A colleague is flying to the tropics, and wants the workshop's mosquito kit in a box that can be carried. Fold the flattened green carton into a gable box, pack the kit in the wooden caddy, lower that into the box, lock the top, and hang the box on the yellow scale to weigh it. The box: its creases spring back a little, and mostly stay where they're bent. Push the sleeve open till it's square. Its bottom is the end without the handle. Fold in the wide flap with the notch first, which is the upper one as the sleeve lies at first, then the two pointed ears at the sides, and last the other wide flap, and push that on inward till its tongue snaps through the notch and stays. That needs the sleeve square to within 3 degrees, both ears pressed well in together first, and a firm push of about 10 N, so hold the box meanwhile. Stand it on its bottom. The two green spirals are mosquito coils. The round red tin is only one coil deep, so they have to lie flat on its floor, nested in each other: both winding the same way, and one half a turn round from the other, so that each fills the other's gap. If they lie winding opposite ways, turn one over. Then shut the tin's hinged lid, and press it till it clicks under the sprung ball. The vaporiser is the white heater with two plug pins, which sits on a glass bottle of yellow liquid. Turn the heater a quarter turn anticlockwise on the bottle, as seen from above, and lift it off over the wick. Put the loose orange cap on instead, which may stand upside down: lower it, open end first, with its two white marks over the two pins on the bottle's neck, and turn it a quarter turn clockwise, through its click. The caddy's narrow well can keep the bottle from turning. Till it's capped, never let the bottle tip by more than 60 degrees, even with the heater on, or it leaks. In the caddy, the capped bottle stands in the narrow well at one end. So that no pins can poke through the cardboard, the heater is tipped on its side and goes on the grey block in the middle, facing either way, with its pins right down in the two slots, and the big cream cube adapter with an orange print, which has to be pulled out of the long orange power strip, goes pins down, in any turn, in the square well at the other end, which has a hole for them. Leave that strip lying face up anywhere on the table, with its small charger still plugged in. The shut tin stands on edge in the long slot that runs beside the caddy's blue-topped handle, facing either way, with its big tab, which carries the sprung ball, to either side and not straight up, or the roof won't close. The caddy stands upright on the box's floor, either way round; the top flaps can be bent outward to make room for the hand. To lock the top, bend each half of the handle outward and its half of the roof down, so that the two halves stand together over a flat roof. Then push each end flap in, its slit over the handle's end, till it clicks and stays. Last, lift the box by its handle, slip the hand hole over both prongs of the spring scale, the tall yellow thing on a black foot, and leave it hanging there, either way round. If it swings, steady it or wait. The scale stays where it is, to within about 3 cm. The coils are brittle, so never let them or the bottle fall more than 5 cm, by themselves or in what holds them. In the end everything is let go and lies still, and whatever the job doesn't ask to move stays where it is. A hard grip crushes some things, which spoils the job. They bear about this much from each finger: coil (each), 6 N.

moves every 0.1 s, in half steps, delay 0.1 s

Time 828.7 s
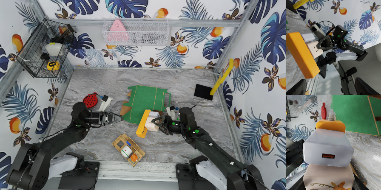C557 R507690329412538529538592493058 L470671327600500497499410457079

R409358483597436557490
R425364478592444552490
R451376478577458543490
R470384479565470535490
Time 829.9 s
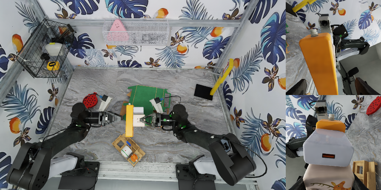C557 R491673327400503504505590543058 L470670328600499497498411454079

R501488503507502504490
R500496504
R502500505
R502502505
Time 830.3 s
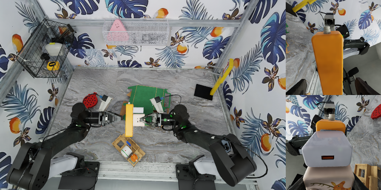C557 R491670327400500503502588548058 L470670328600499497498411454079

R500502504
R500502504
R501504503
R501504503
R501504503
R501504503
R501504503
R501504503
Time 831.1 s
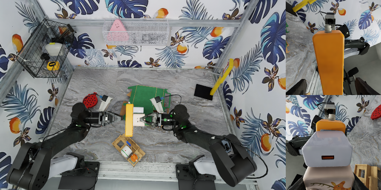C557 R491670327400500503502588548058 L470670328600500497498411455079

hold
hold
hold
hold
hold
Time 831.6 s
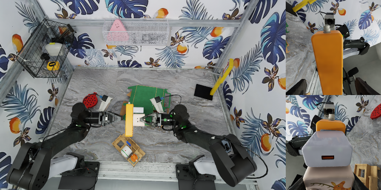C557 R491670327400501504502588547058 L470670328600500497498411455079

L515502497497500501500
L530504496496502503500
L528504495
L530500500
L527492505
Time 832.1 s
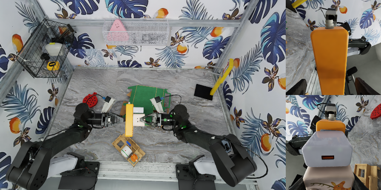C557 R491670327400501504502588547058 L473672326600501496499410457079

L528490506
L521486507
L520480509506498497500
L520476509507498495500
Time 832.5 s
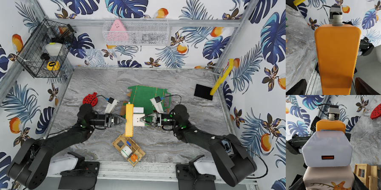C557 R491670327400501504502588547058 L476674326600502497501409460079

L523476508509500496500
L523474508509500496500
L520472506510500494500
L515472506509500496500
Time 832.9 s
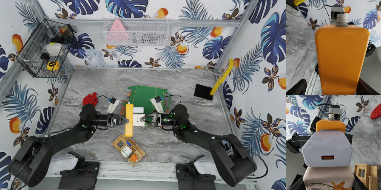C557 R491670327400501504502588547058 L479674326600503497501408460079

L510474507509500496500
L508474507507500495500
L507474504507500495500
L505476503507502495460
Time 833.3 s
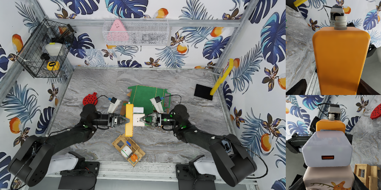C557 R491670327400501504502588547058 L480674326600503498501409459079

L504478502507502495460
L502482501506500497477
R500498496 L502492501501500498490
R500498496 L500492500503500499490
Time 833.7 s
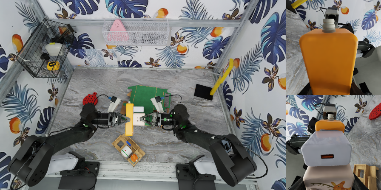C557 R491670328400501505503588547058 L480672327600501497500410457049

R500498496 L500492500503500499490
R500498496 L500494500
R500500496 L500494500
R500500496 L500494500
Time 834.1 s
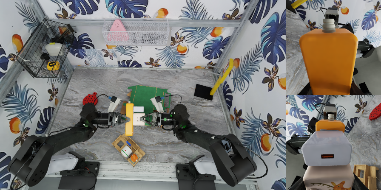C557 R491670328400501505503588547058 L480672327600501497500409457049

R500500496 L500494500
R498502495 L500496500
R500502496
R499502497
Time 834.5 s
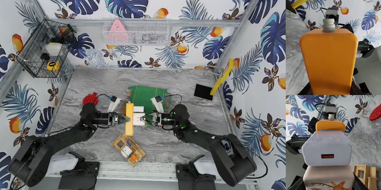C557 R491670328400501505503588548058 L480672327600501497500410457049

R499502497
R500502496
R499502497
R499502497
R499502497
R499502497
R504502497 L496498500
R508504498 L491498500
R511504497 L488498501
R515506497 L486500501
R519506499 L483502502
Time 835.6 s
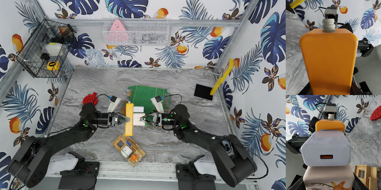C557 R491669327400500504502587548058 L480671326600501496499410456049

R522508498 L479504505
R523510499 L475506505
R528512499 L472508505
R530514500 L471510507
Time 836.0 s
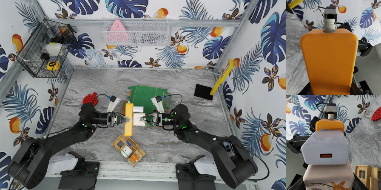C557 R492668327400499504501587550058 L479670326600500496498411455049

R522518496493500496490 L478514499
R516522500491502495490 L485516494495502502490
R515524506491504495490 L489516492495504502490
R510526510489506494490 L491516491495504502490
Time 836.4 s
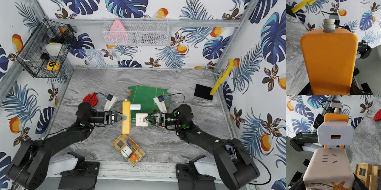C557 R495667325400498501499586551058 L476669328600500498499411454049

R509528512489508494490 L491516491495502502490
R509528512489508494490 L493516492495502502490
R509528512489508494490 L493516492495502502490
R508524511491508495490 L493516492495502502490
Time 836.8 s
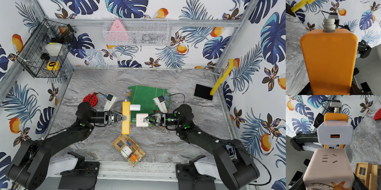C557 R495667325400499501499586551058 L476669328600500498499411454048

R504516509493506496490 L495512493
R502510505 L497506496
R501504507
R500502504
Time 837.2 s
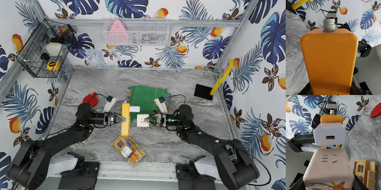C557 R496670326400501502502588547058 L475671327600501497499410456048

hold
hold
hold
hold
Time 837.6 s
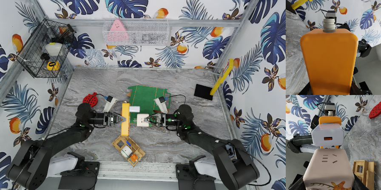C557 R496670326400501504503588547058 L475671327600500497499410456048

hold
L477500522500496500490
L454500543500492500490
R486508492491502484490 L445500577500486500490
R471514482479506468490 L452500594500484500490
R442520473472508442490 L461490606503486499490
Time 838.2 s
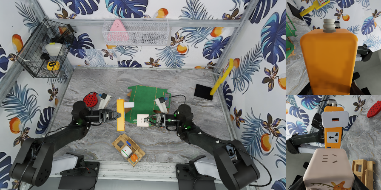C557 R496671326400505505507589544058 L468673335600501505503409458048

R420524468470506420490 L463484612505484498490
R419546470473504402490 L463482612507484499490
R434572471478502388490 L461486611506482501490
R455590469489496381490 L467488596504484500490
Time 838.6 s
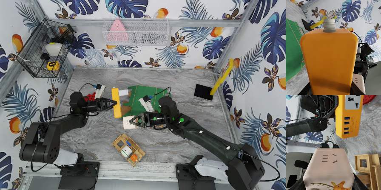C557 R479667321406535502533586538058 L460672353599501516507409459048

R471586466498488381490 L472492582504486500490
R481570463511476388490 L486498551502492501490
R489556462515468392490 L495496531
R496548461520460395490 L499494518
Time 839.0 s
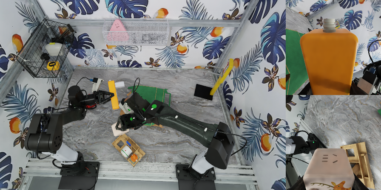C557 R466676318438578496569557544058 L456672364598500522510410458048

R501544460521456398490 L500496516
R512564461522456405490 L500496516
R523584462520456408490 L500496516
R545602472513470430490 L500498513
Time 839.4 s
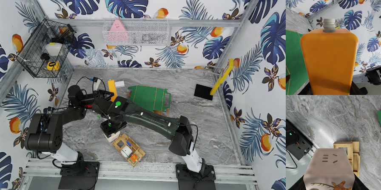C557 R455683313475597498573520565058 L456671364598500522510410458048

R551604485506484451490 L500502509
R551580493502494471490 L500504504
R527550501502498488490 L501504503
R504512505
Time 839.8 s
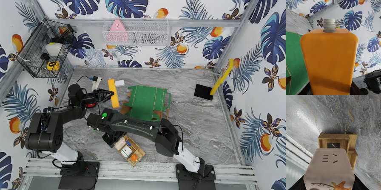C557 R460701309503600498568500573058 L456671365598501522510410458048

R501492503
R506484501
R513484498
R515484497
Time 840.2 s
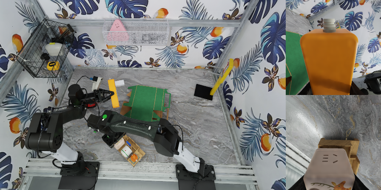C557 R458704310500600500568500574058 L456672366597501523510410458048

R518482496
R515482497
R515484497
R511492497
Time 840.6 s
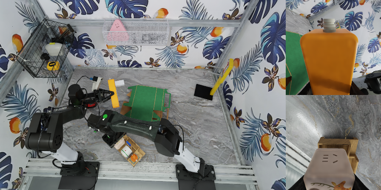C557 R459702310500600500568500574058 L456672366597501523510410458048

R507498499
hold
hold
hold
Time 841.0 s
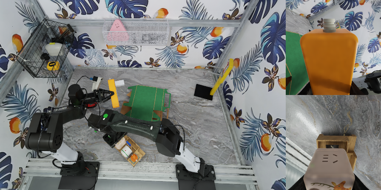C557 R461701310501600500568499574058 L456672366597501523510410458048

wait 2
R499508502
R500512504
R500518504501502498490
R496518507
R494514506
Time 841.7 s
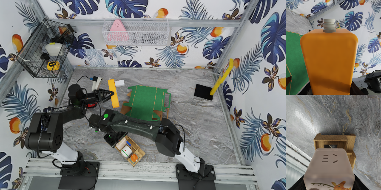C557 R462702310502600500568499573058 L456672366597501523510410458048

R494514503
R494518503
R494522503
R494526503
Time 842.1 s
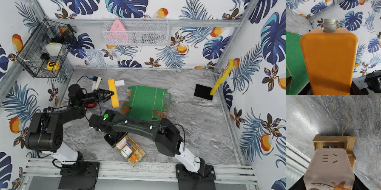C557 R462704311503600500568498573058 L456672366597501523510410458048

R494528503
R492522502
R489520503
R492522502
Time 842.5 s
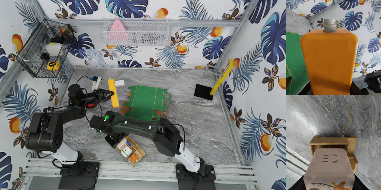C557 R462707311503600500568498573058 L456671366597501523510410458048

R492520502
R492516502
R493510501
R493508501
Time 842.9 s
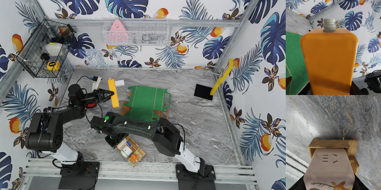C557 R462708311503600500568498573058 L456671366597501523510410458048

R493508501
R493508501
R496508500
R497508501
R498508499
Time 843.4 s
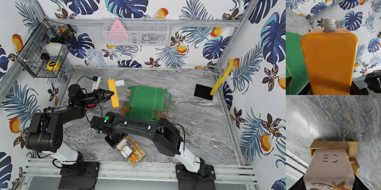C557 R461708311501600501568499573058 L456671366597501523510410458048

R501506498
R501506498
R501506498
R501506498
R501506498
R501506498
R501504498
R501504498
R501504498
R501504498
R501504498
R500504500
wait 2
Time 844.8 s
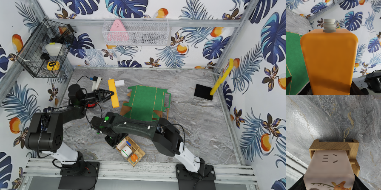C557 R461709311502600501568498573058 L456671366597501523510410458048

hold
hold
R500498500500502500516
R500498500500502500516
R500498500500502500512
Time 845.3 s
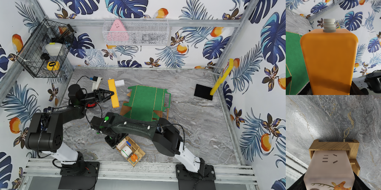C557 R461709311502600501568498573067 L456671366597501523510410458048

hold
R500470500
R500442500
R510416503504510514500
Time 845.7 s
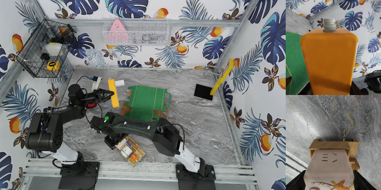C557 R461708311502600501568498573073 L456671366597501523510410458048

R524406506508522523500
R548414508512538541500
R549410519520552561500
R544412528523562576500
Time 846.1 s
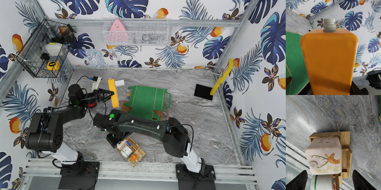C557 R467699311495600503576502565073 L456671366597501523510410458048

R525414538526566587500
R510422544524566590500
R509422546522566594500
R511418547519564596500
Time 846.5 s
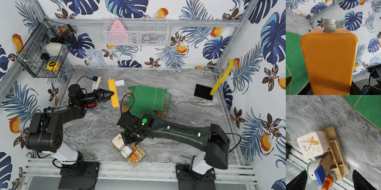C557 R480691312467593517588524540073 L456671366597501523510410458049

R516410547518564598500
R518402546516560602500 L509470496496502498490
R521400545512558604500 L515442492494504499490
R526398541511554606500 L556444469478512495490
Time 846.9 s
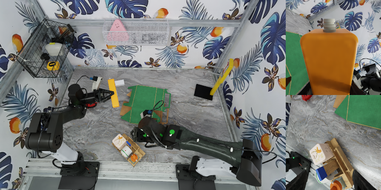C557 R488686315441573536580557516073 L456670366597501523510409459048

R530394541508550607500 L595454442465520493490
R535390537508544611505 L622482420449526493490
R540386535507542613505 L624502421438526494490
R533390536507536609500 L611506428436520497490
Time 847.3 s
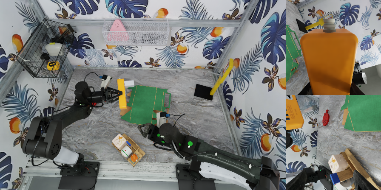C557 R495680318427543553550587499076 L472663357600500509502405470048

R527388539508532604500 L605504432439516499490
R500398546510522578500 L575516449453510499490
R479412548511514556500 L549526467463504501490
R479424534513506539500 L521524491477498501490
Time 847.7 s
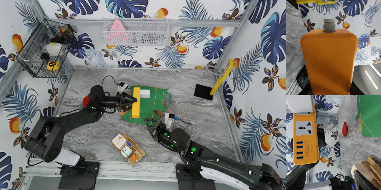C557 R498674324425516564515599493077 L489664345600500496499400496048

R491426518515504531500 L506524501486496501490
R502414505518502530500 L500518500492496502490
R502418501517500527500 L500514496
R500430500515500522500 L498514495
